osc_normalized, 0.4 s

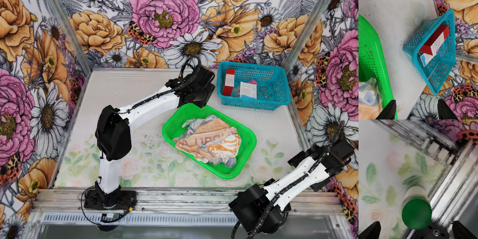R 78 -436 130, 18 -30 -94, -85 -52 0, 82. L 386 -86 222, 58 -45 -68, 53 -41 74, 47. Camera -183 27 888, 55 1 -84, 1 -100 0

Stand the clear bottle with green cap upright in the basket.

[0.004, 0.003, -0.269, 0.001, 0.004, 0.003, -0.76, 0.000, 0.000, 0.000, 0.000, 0.000, 0.000, -0.05]
